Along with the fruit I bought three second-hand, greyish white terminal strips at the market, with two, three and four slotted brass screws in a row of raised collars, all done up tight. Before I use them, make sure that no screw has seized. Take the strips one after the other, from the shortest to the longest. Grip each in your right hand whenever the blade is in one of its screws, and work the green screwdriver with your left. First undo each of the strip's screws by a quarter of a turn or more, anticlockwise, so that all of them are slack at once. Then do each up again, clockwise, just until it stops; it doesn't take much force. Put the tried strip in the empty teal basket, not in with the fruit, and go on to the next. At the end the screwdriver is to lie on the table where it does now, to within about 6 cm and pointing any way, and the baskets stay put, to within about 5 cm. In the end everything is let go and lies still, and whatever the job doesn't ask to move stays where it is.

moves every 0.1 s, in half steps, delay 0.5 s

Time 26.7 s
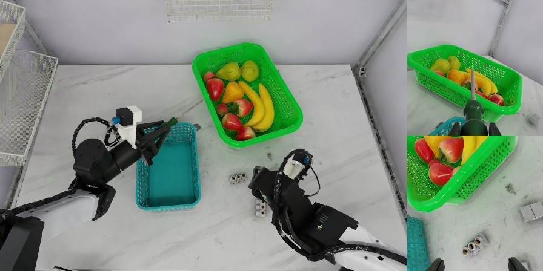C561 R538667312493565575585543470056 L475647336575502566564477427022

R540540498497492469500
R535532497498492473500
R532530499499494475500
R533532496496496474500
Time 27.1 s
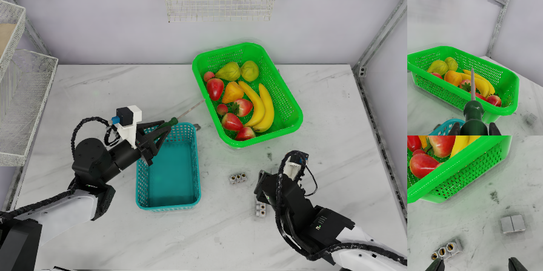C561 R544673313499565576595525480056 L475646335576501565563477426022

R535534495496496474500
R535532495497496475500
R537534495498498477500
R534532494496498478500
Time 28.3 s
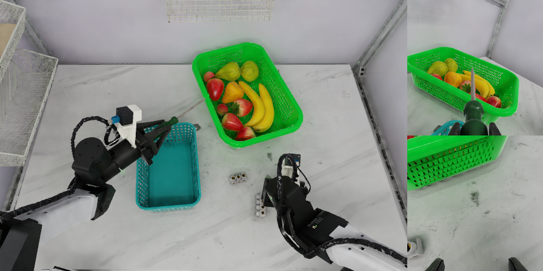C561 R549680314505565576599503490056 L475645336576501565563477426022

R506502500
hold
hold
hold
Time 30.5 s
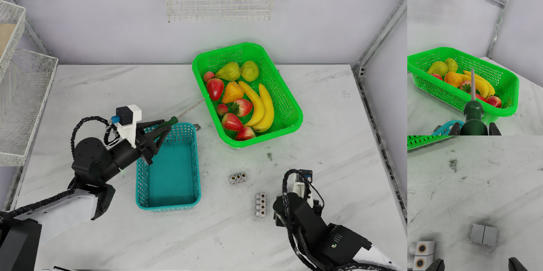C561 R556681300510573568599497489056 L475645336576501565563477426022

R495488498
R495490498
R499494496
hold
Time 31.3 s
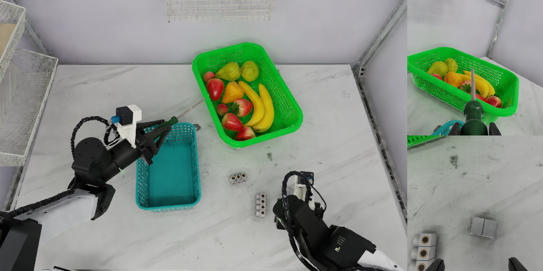C561 R556679298509574567599498489056 L475645336576501565563477426022

R504518516506514500500
R509536529515526499500
R509532529515524499500
R512540527516524498500
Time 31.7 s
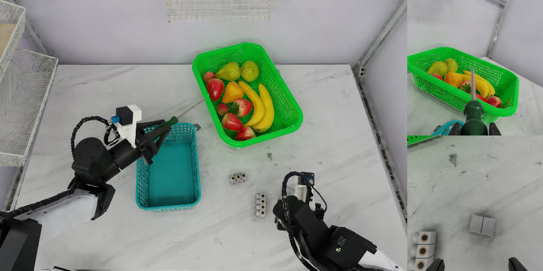C561 R556680297510574566599497489056 L475645336576501565563477426022

R513530529520524501500
R514530531522524500500
R515530524517520500500
R514522520516514503500
R513518518511510502500
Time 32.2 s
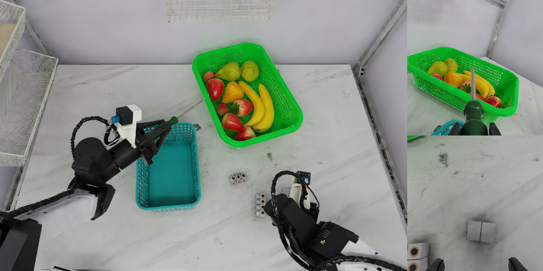C561 R556684300517573566598495480056 L475645336576501565563477426022

R514518514509506501500
R519520512506506500500
R521522509
R520522507
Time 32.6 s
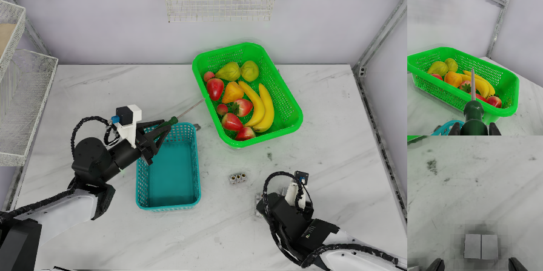C561 R557689304524569569596496472056 L475645336576501565563477426022

R517520504
R513518501
R512514498
R513514495
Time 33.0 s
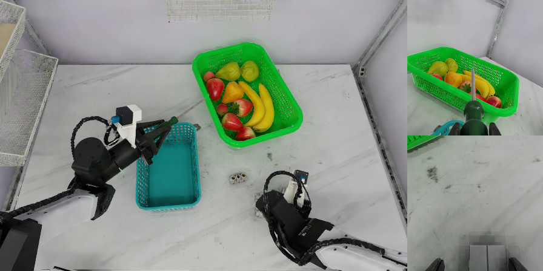C561 R557691307524566571595500468056 L475645336576501565563477426022

R514514492498500494500
R516514492496500495500
R516514492495500493500
R514512492496500495500
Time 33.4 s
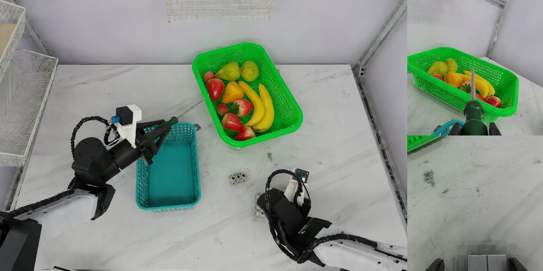C561 R557692308524565572595501468056 L475645336576501565563477426022

R507508495
R503504497
hold
hold
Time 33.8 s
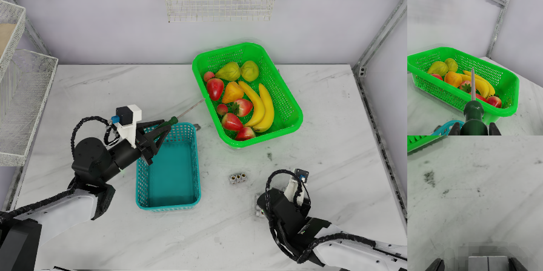C561 R558692308525565572595500467056 L475645336576501565563477426022

R500500500500500500460
R500502500500500500460
R500500500500500500464
R502500499500500500470
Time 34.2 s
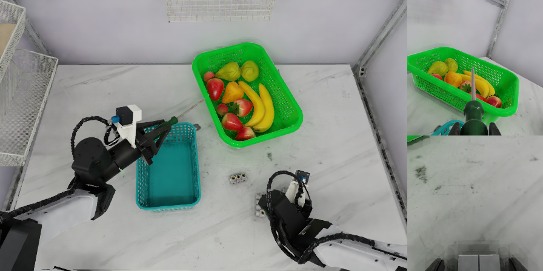C561 R559693307526566571595498468056 L475645336576501565563477426022

R501502497500500500470
R501502497500500500470
R500472500497500503490
R498442501496500506490
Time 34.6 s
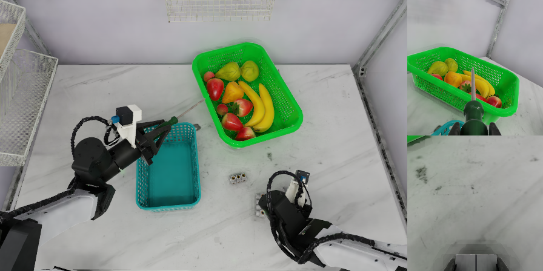C561 R559693308525565571595498468031 L475645336576501565563477426022

R495414504495500508490
R489430506496498506490
R487446505482498515490
R488460502471498524490
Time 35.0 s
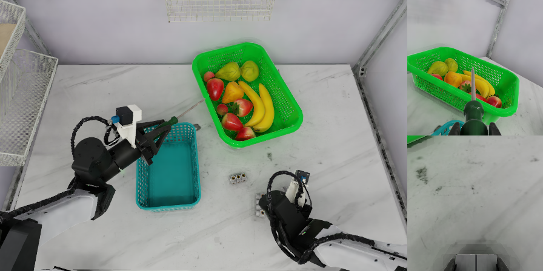C561 R559693307526565571595498468031 L475645336576501565563477426022

R479452512469498537490
R467448515471496547490
R461460510470494550490 L511500489512504510490
R460464507468494552490 L521500477524508519490
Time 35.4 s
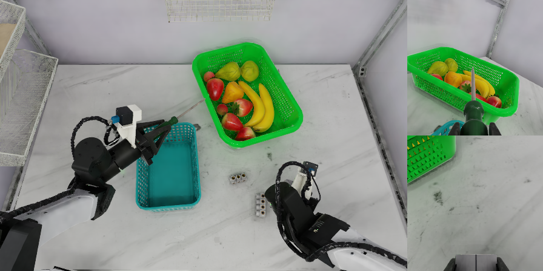C561 R559681309523566572594504467031 L475645336576501565563477426022

R456464508469494554490 L530498467536512527490
R454460509470494556490 L538498458542516531490
R452458509472496557490 L540496453547518534490
R450454510475496559490 L539496451549520535490
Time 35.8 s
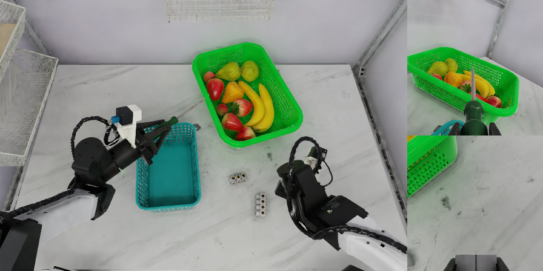C561 R558674314512578562591516462031 L475645336576501565563478426022

R449450511476496560490 L539496451549520535490
R449446511478496562490 L541498450549520535490
R449444513479496563490 L541500450551520534490
R449442513481496563490 L541506450549520533490
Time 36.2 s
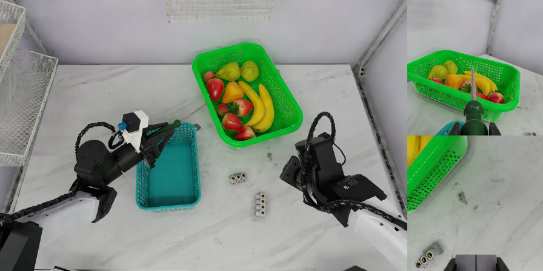C561 R556669317494586551585531458031 L479646332579501561561498421022

R447438513482496565490 L539508451549520533490
R447436513483496564490 L539506451548520531490
R448432515486496565490 L539506449550518530490
R450430515486496565490 L539508449549518528490
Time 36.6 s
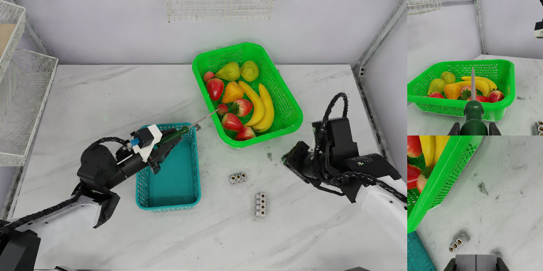C561 R553665320476587543576545453031 L483644327583500555554522419022

R451426516487496567490 L539512449549518528490
R451424516489496566490 L537510452549518527490
R457434510492494552490 L527508464536514521490
R462440508497494544490 L529510474525512516490
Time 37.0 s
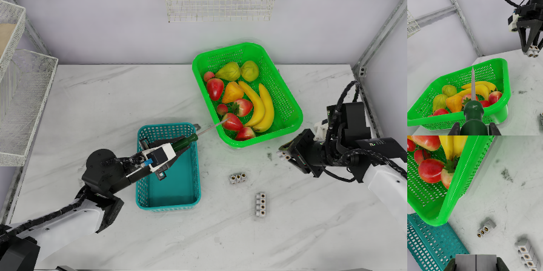C561 R550659324452580536559560446031 L489643321588500548541551425022

R467442510501494536490 L530510482518510513490
R473444512502494533490 L536512487512508510490
R477448513502494529490 L534512494510506509490
R479450512504494526490 L532512501507504508490
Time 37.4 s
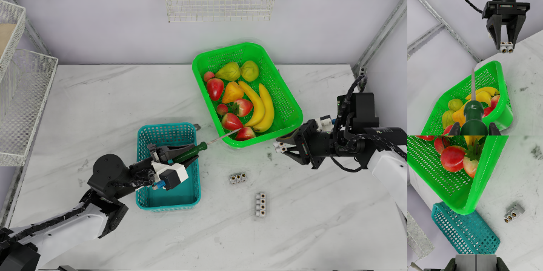C561 R546654327434568532541568439031 L494643315591500541528572436022

R480450510505496524490 L529510504507502508490
R480450510505496524490 L527508505507502506490
R480452510505496524490 L527510505507502506490
R482454509506494521490 L524512506503502507490
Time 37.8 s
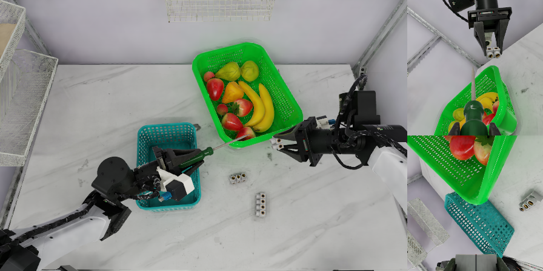C561 R544651328427562530534570437031 L498643312593500537523578442022

R484460508505494519490 L517510504
R485464506506494515490 L512508504
R487464505506494515490 L512512504
R486464503505494513490 L511512502
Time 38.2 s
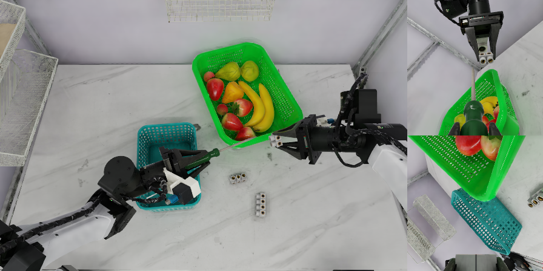C561 R543650329424558530530571437031 L500643312594501535520581445022

R486464503505494513490 L511512502
R488468502506494511490 L510512503
R492478501503496507490 L506512504
R496490500 L503508503
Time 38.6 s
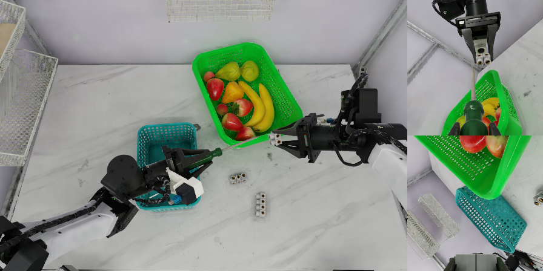C561 R543649329423556530527572436031 L501643312594501535519582447022

R497496499
hold
hold
hold
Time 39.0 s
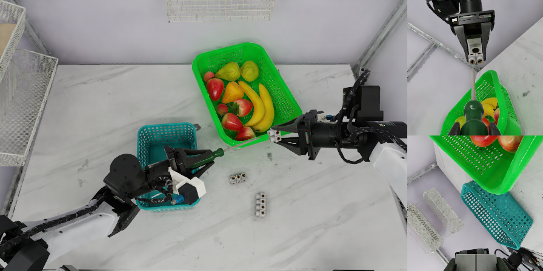C561 R541645330420552530525575438031 L503644313594502534518582446022

R501504502485500493490 L499498498542500514490
R500506504470500488490 L499498498584500530490
R499510503457500482490 L499498498619500543490
R502522493448502477490 L499498498637500551490
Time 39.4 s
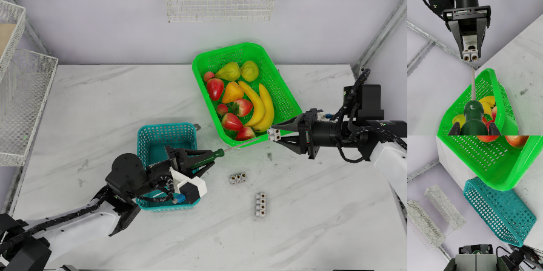C561 R541644330419550529525575439031 L503645313594503535517582445022

R500530477458500479490 L499496498604500538490
R501530470468500484490 L499494498567500524490
R505526468479500489490 L497494499534500511490
R504520477488500490490 L497494499518500504490
R503516484492500490490 L497494499511500500490
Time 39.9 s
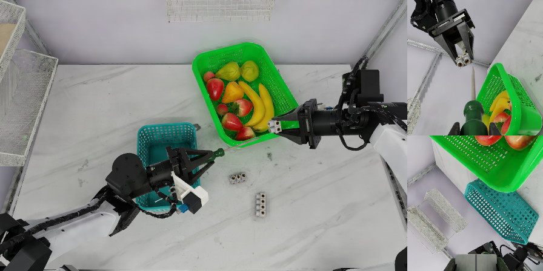C561 R541642334420555524526568432031 L503645313594504535504597478022

R501514487493500492490 L497494499506500500490
R500510489495498493490 L497496499
R501506491 L497496499
R500504496 L497496499
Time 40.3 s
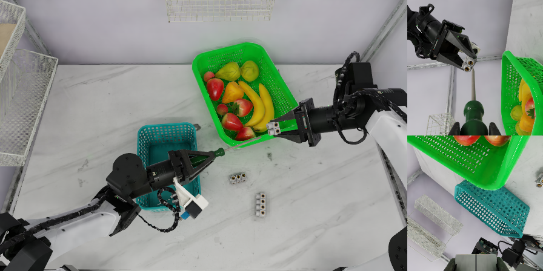C561 R541644333423561517529557423031 L503645313593504536491599512022

hold
hold
hold
hold
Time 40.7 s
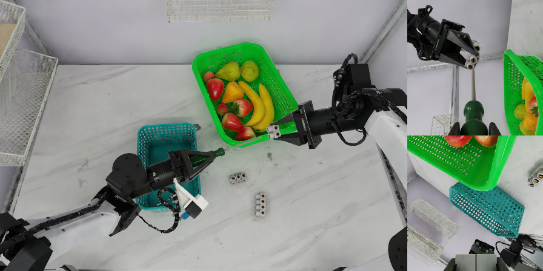C561 R541646331425564515531554421031 L503645313593504536490598515022

hold
R493496503
R486492503
R482490504
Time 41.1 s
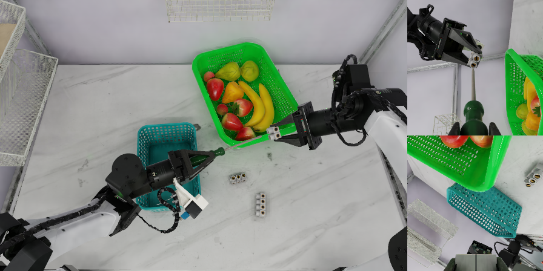C561 R541646331425565514531554422031 L503645313593503536491598515022

R484488508
R491490510
R491490510
R489492511499506503490
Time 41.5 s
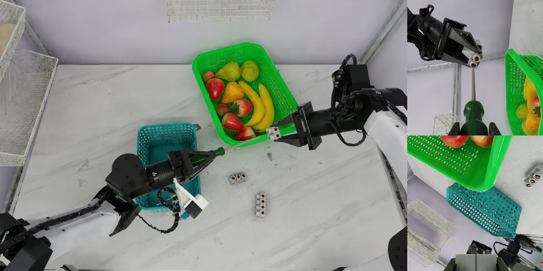C561 R540646331425565514532554422031 L503645313593503536491598515022

R491494510
R495494510
R500494511
R500494511
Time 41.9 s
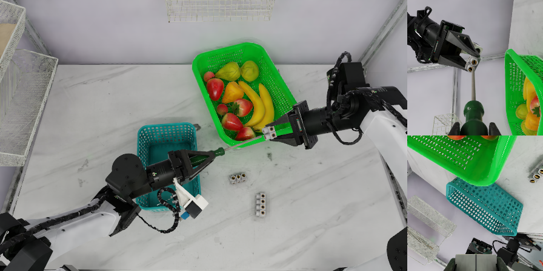C561 R538644331425565513533554423031 L503645313593503536491598515022

R501496508
R500496506
R501496504
hold
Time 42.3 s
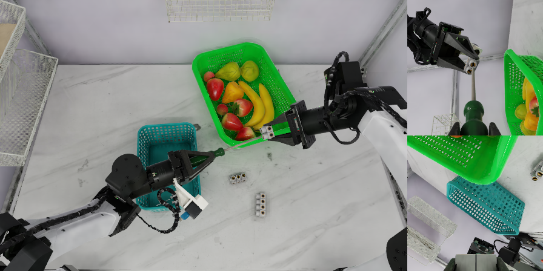C561 R537644331425565513532554422031 L503645313593503536491599515022

hold
hold
hold
R495500498500498500490
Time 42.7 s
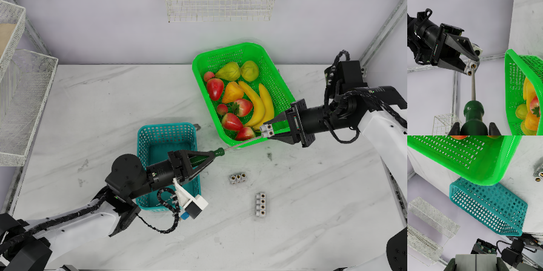C561 R537644332425564514531554422031 L503645313593503536491599515022

R489500493500496500490
R485500493500494500490
R481500490500494500490
R486500492
R491502493
R491502493
R491502493
R491502493
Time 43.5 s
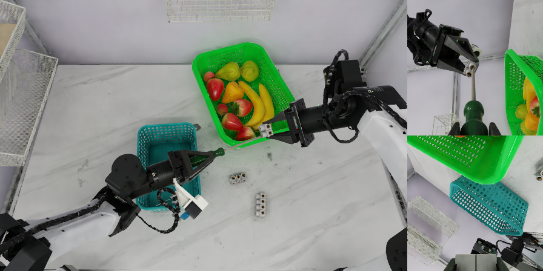C561 R536644331425564514532554422031 L503645313593503536491599515022

R491502493
R493502492
R493502492
R493502492
R493500492
R495500491
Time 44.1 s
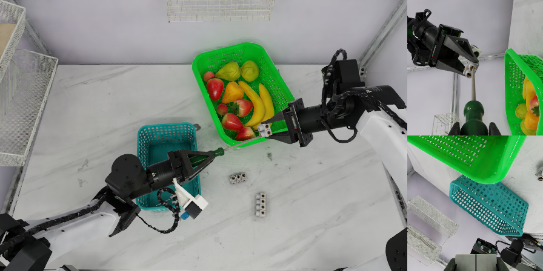C561 R535644332425564514532555423031 L503645313593503536491599515022

R495500491
R495500491
R510500498496502501490
R523500504496506501490
R533500509496510501490
R541500512498512501490
R542500516498512501490
R548502518501514497490
R544504520501514497490
R536504516501510497490
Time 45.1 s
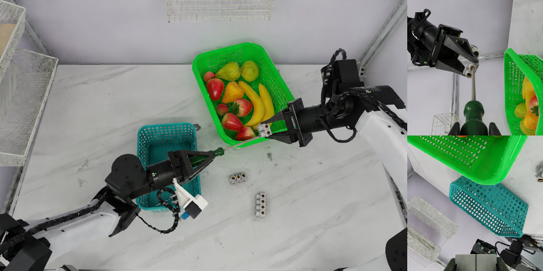C561 R535644331425565514533554423031 L503645313593503536491599514022

R531504514501510497490
R528504513501508497490
R528504513501508497490
R528504513503508497490
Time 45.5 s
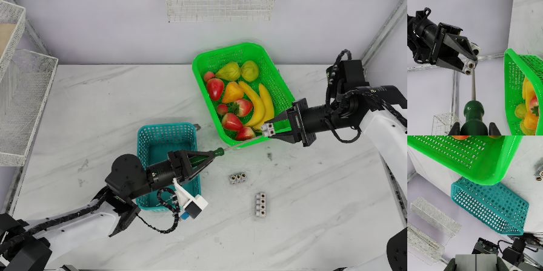C561 R538643332424564515530554421031 L503645313593503536491599514022

R528504513503508497490
R523496510503506497490
R514484508
R507484506
R504484505
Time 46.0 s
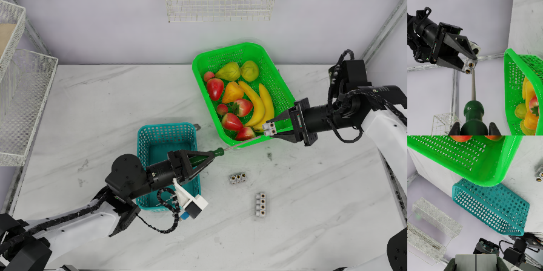C561 R539643333424563516528554421031 L503645313593503536491599514022

R505486507
R505490507
R505488507
R505488509
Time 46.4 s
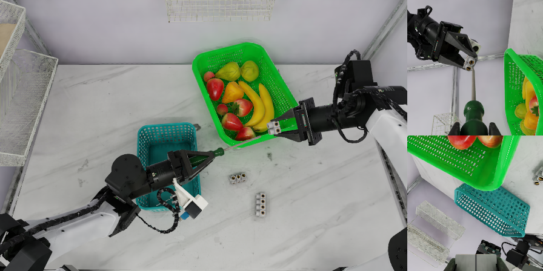C561 R541643333425564517526553419031 L503645313593503536491599514022

R505490507
R505496507
R503502503
R503502503
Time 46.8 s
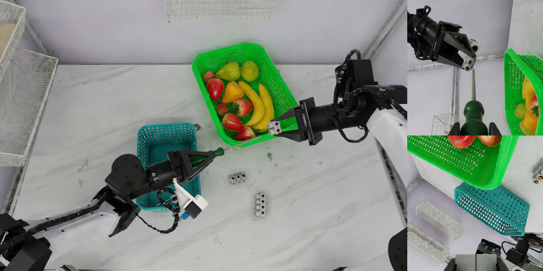C561 R541643333425564517526553419031 L503645313593503536491599514022

hold
hold
hold
hold
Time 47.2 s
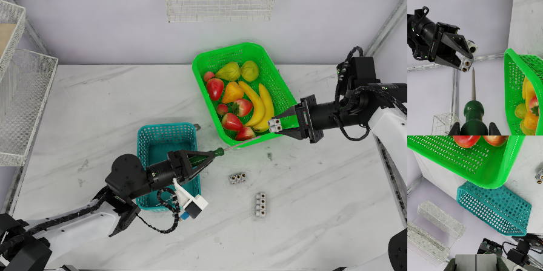C561 R541641334425564518527554420031 L503645313593503536491599514022

hold
R492506497
R485510493
R479512491
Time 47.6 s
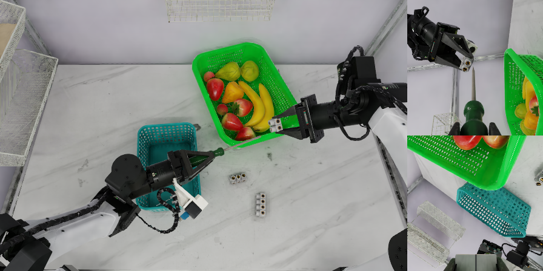C561 R542641334426564519527555421031 L503645313593503536491599514022

R479514489
R478510487
R479506489
R479506491
R481506490
R484504491
R489502493
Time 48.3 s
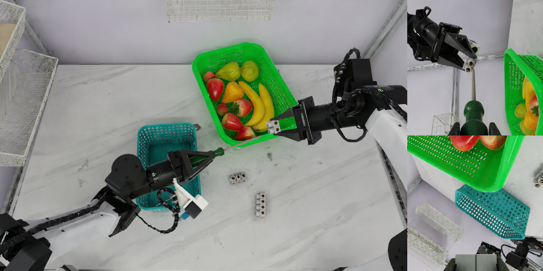C561 R541643333426565519527554420031 L503645313593503536491599514022

R492502495
R491502493
R493502492
R493500492
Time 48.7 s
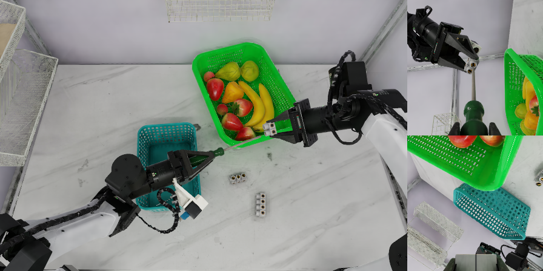C561 R538644333426565519527554421031 L503645313593503536491599514022

R495498498
hold
hold
hold
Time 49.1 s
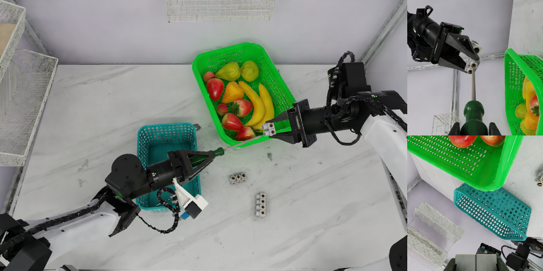C561 R538644332426565519527554420031 L503645313593503536491599515022

hold
hold
R495502498
R489502493498496501490
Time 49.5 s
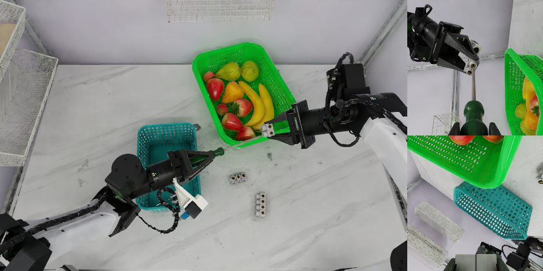C561 R537644332426564520526555421031 L503645313593503536491599515022

R486502492
R484498491500494500490
R489498493
R494498496
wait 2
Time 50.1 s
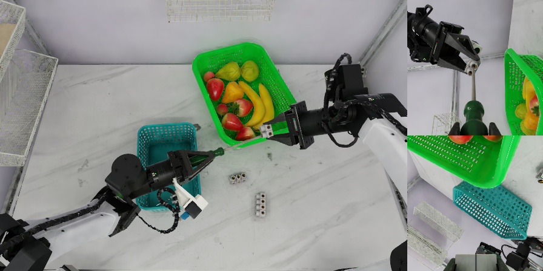C561 R536644331426564519527554421031 L503645313593503536491599515022

hold
hold
R497502499 L500500500457500482490
L500500500412500465490
